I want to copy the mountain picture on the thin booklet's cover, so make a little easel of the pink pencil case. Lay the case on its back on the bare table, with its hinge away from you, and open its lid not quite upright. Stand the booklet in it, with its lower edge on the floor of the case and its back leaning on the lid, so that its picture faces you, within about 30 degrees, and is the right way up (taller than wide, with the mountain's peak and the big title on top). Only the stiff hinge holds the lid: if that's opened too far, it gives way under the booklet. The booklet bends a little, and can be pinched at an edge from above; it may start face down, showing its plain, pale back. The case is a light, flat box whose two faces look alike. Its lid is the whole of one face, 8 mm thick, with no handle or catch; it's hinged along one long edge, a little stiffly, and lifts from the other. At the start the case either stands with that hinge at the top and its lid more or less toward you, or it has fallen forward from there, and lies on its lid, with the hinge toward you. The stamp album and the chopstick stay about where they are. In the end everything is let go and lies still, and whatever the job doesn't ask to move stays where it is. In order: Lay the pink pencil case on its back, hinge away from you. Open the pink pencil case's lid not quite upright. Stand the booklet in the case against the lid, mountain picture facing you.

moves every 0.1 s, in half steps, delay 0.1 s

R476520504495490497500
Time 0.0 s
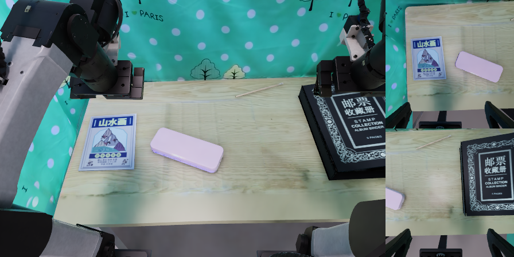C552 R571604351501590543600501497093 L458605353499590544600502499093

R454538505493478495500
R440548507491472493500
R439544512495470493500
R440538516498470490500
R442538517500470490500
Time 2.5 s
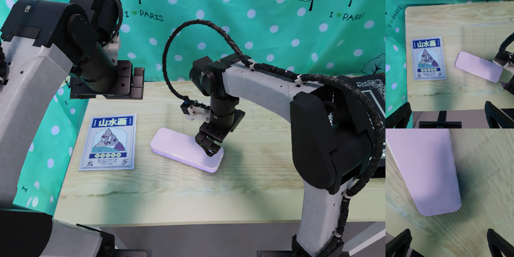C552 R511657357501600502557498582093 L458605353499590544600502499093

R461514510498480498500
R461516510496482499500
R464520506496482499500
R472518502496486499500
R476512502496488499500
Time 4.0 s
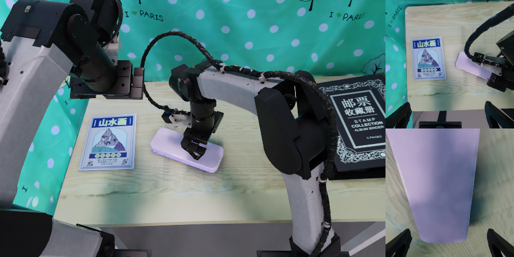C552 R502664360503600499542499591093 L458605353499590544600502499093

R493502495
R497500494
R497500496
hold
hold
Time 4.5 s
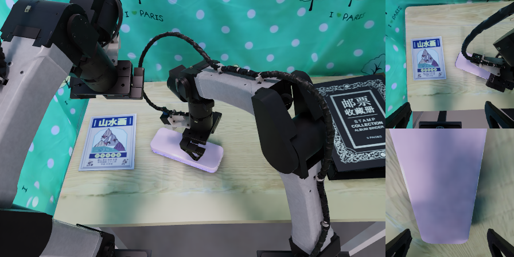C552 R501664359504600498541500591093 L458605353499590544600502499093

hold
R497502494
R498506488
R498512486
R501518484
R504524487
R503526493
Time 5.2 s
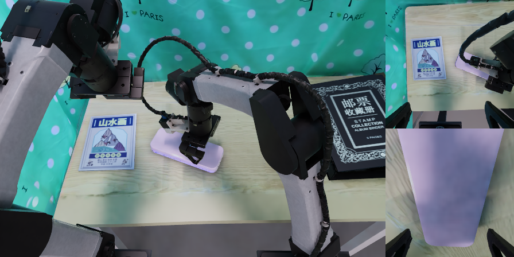C552 R500666357504600497539501592093 L458605353499590544600502499093

R502526498
R500524502
R500524502
R500526500
R502528498
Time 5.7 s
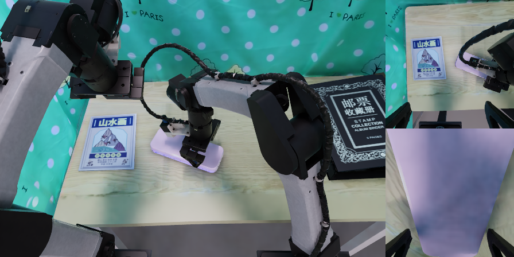C552 R500669357504600498539501592093 L458605353499590544600502499093

R504530497
R503530495
R503524495
R503518495
R503514495
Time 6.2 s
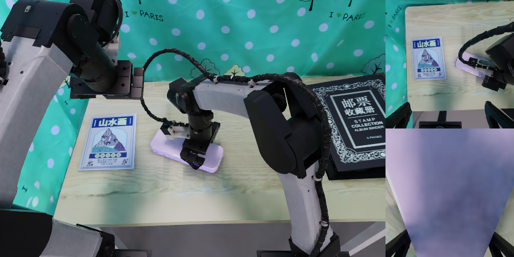C552 R500672357503600498539501592093 L458605353499590544600502499093

R503514495
R505512495500502500493
R505512493498502500493
R505510493498502500486
R502502500500502500486
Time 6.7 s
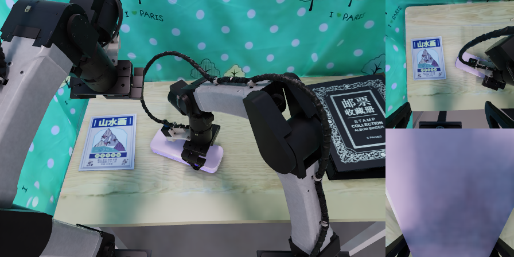C552 R501674357503600498539501592086 L458605353499590544600502499093

R500502500500502500486
R500502500500502500486
R502502502500502500493
R502502502500502500493
R502502500500500500493
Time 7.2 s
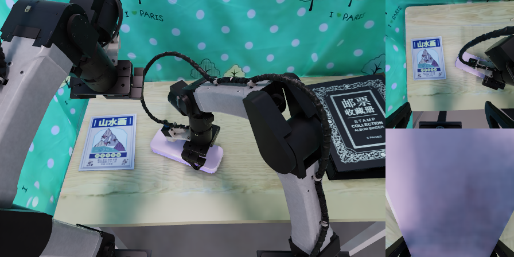C552 R500674357503600497540501592083 L458605353499590544600502499093

R500500500
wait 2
R504476501504500501490 L511508502494500485500
R505454503507498503490 L519514505489498471500
R514442512515494506490 L528520508483498458500
R522430521526490510490 L534524509480498452500
R529428530539484514490 L540526508480500449500
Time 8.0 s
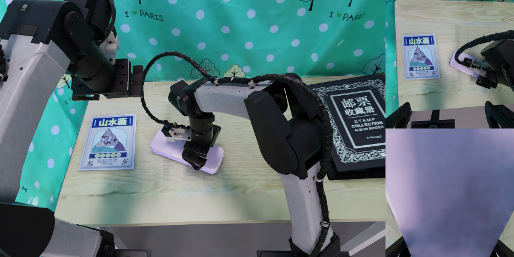C552 R501673356503600498539501592083 L459607354509591540600490500093

R533430545548480519490 L543526505479502447500
R533438558554476520490 L545524505479502445500
R528442564558474521490 L545524505479500445500
R523442569560474521490 L547522505479500445500
R519436572564472522490 L547520505479500443500
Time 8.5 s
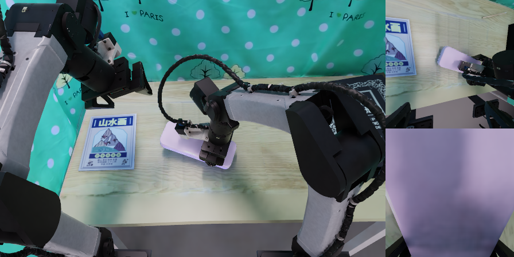C552 R510668357493598517531486594083 L464612356536589529592461505093

R516432576567472524490 L546516507481500442500
R514428575567472524490 L544516507481500442500
R512424575567472526490 L544514507481500442500
R510422573567472526490 L546512507481500442500
R510418573567470526490 L544510507480500440500
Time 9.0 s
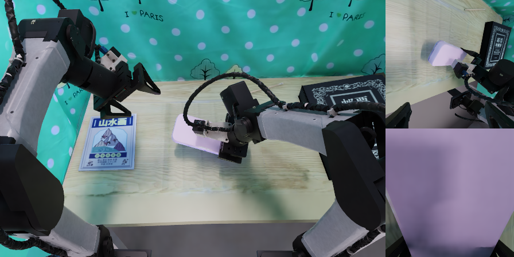C552 R519665363479589541523464590083 L470617357561577519576436513093

R508414574569470526490 L544508507480498440500
R507410572571468525490 L540508508480498440500
R509408569573468525490 L540506508480498440500
R509404567575468525490 L538504508480498440500
R509398567577468524490 L538502508480498438500
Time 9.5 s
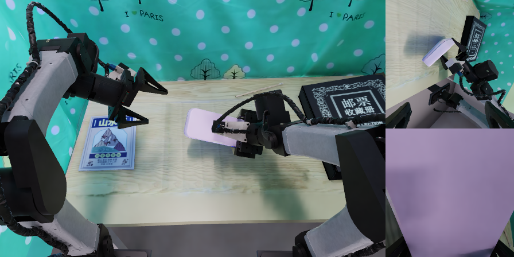C552 R526663370463572559519444581083 L476621359582556512552418523093

R510396565576468522490 L542500508481498442500
R512402563574468523490 L544500509481496444500
R513410555572470519490 L558498507487498457500
R509416547568470518490 L568496506491500467500
R504414538561474513490 L565486502498502476500
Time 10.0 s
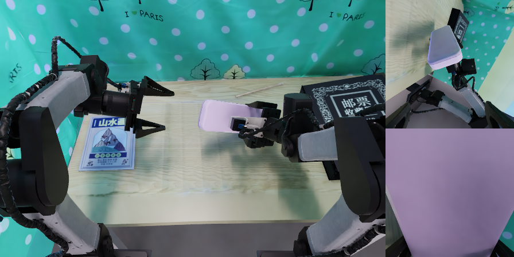C552 R532658378447546571521426564083 L484627360594533510528411535093

R501416532556478509490 L556474505503500481500
R502422526550482506490 L544474507504498485500
R503434522543484505490 L537478504502500489500
R505444519537488504490 L533484501503500491500
R505448517533490503490 L527486502503500493500
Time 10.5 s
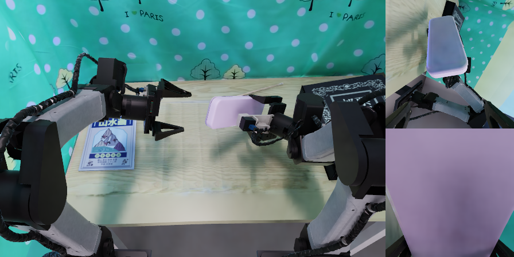C552 R533652382437528573521416550083 L493627360596527509522409536093

R505448517529492504490 L524490498
R507450517527494502490 L522490499
R509452517527494502490 L522492497
R509454519525496502490 L518492497
R509456517523496503490 L512492496
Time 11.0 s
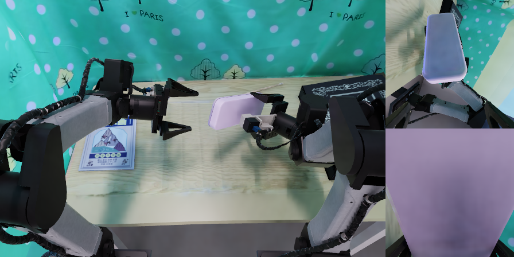C552 R534651383434521572521413545083 L497627360596525509520409536093

R507456517520498501490 L508490497
R504456515518498501490 L505492495
R504460515518500499490 L505492493
R505460517516500499490 L505494493
R507462517516500499490 L503494491
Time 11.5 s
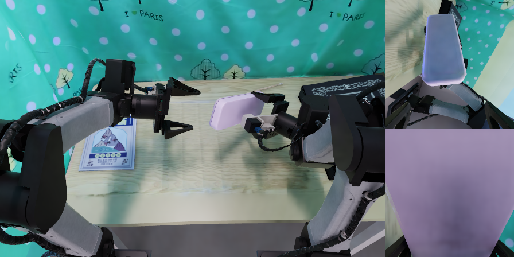C552 R534650383433518572521412542083 L498627361596525510520409536093

R504466515514500500490 L503494493
R504474512510500500490 L501496496
R501486506
R500494502
hold
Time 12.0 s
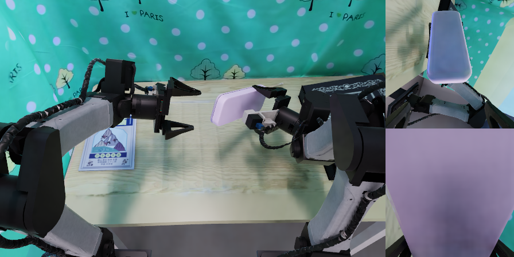C552 R535646385432514572521410537083 L499626360596524510520408535093

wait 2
L512500496498502502500
L521498495497502505500
L527498494497500505500
L518496499
L513494504
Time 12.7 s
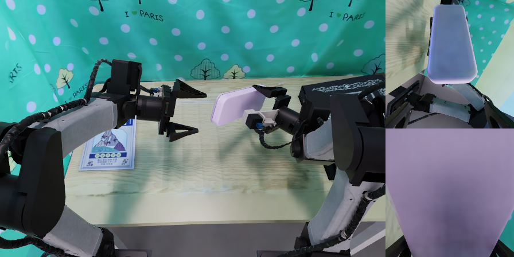C552 R535646385432513572522410537083 L502627358596526507522409536093

L511496506499496504500
L515498504
L516498501
L517496503499498504500
L511494506
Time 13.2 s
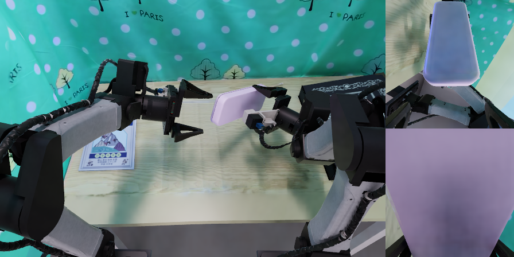C552 R535646385432513572522410537083 L505627357596528507523410538093

L505494507
L502492510
L500492510
L499490508
L501490508
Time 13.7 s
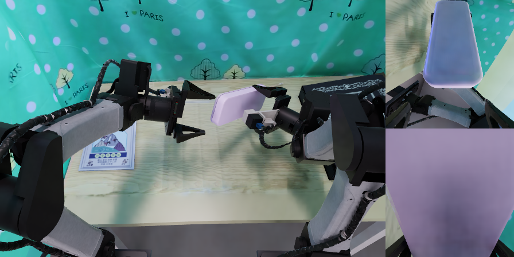C552 R535646385432513572522410537083 L506627357595529507524411538093

L501490508
L501492506
L501496504
hold
hold
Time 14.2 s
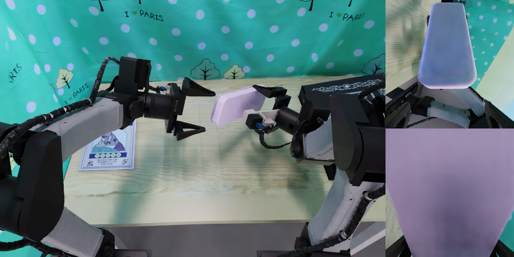C552 R535646385432514572522410537083 L506626358595529508524410537093

hold
L507506503
L515508506
L520510509
L523514515
L522516521
L520516521
L520514521
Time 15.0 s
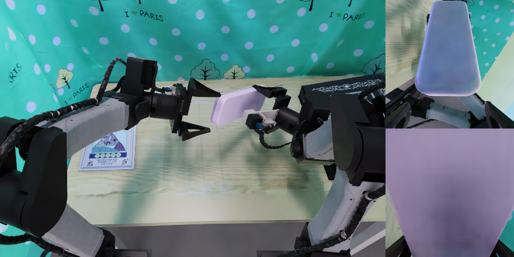C552 R535646385432514572522410537083 L510627359595529507525411538093

L520512521
L522514523
L524516525
L526518526
L527518528
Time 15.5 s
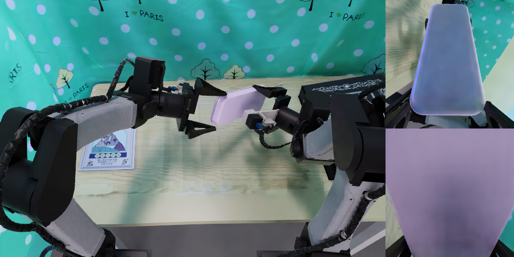C552 R535646385432514572522410537083 L513629361595530507525411539093

L525518528
L522516527
L520514523
L513510518
L513512516
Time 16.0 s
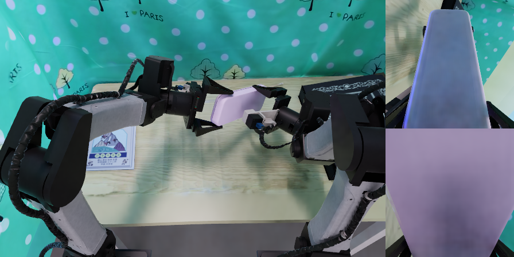C552 R535646385432514572522410537083 L518631365595530507525411539093

L513514516
L517516518
L517516518
L512512514
L508510511
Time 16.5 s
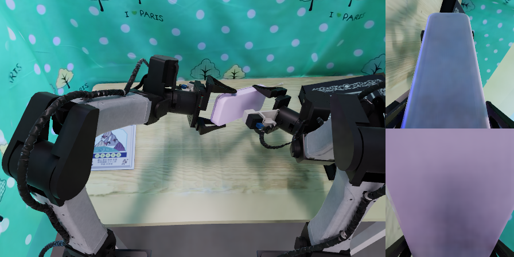C552 R535646385432514572522410537083 L520632367595529508525411538093

L503510508
L503510508
L503510508502500500493
L503510506502500500493
L503508506500500500486
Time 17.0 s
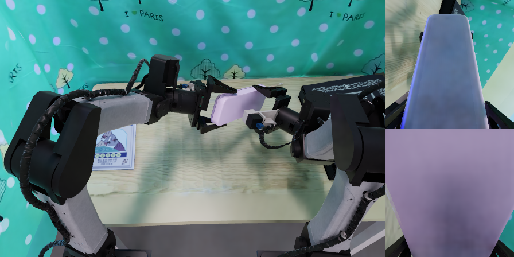C552 R535646385432514572522410537083 L520633367595529508524411538089

L503504504500500500486
L502502502502500500486
L500502500500500500486
L500502500500500500493
L500502500500500500493
